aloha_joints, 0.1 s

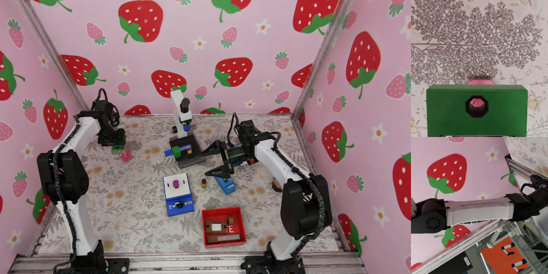R joints 14 94 74 -54 -77 46, 273 -70 245, -17 96 -22, -44 -27 -85, 76. L joints 1 120 107 -60 0 0, 473 318 115, 29 0 -96, 3 -100 1, 46. Camera -141 -67 884, 64 -1 -77, -2 -100 -1
[0.024, 2.102, 1.866, -1.047, -0.002, -0.002, 0.48, 0.249, 1.641, 1.297, -0.941, -1.337, 0.799, 0.80]

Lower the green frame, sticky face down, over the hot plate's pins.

[0.021, 2.102, 2.031, -1.190, -0.004, 0.004, 0.00, 0.243, 1.658, 1.298, -0.945, -1.365, 0.795, 0.80]
